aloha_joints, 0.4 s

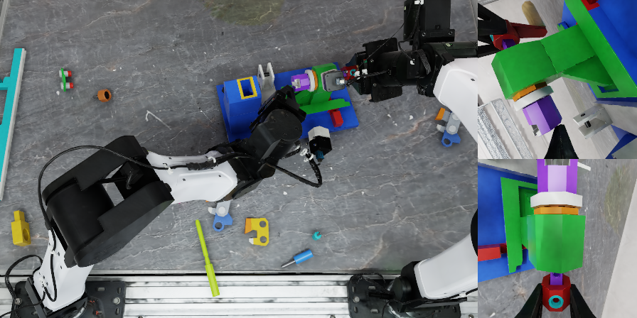R joints 4 99 70 -32 -20 -99, 414 -224 117, 43 37 -83, 83 19 52, 27. L joints -57 122 66 34 -34 98, 380 -99 101, 89 -33 -32, -15 43 -89, 0. Camera 3 6 815, 32 -1 -95, -1 -100 1
[-0.990, 2.135, 1.143, 0.590, -0.597, 1.715, 0.00, 0.062, 1.723, 1.220, -0.562, -0.344, -1.727, 0.29]

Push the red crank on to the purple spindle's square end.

[-0.990, 2.135, 1.143, 0.590, -0.597, 1.714, 0.00, 0.093, 1.714, 1.211, -0.551, -0.316, -1.697, 0.25]
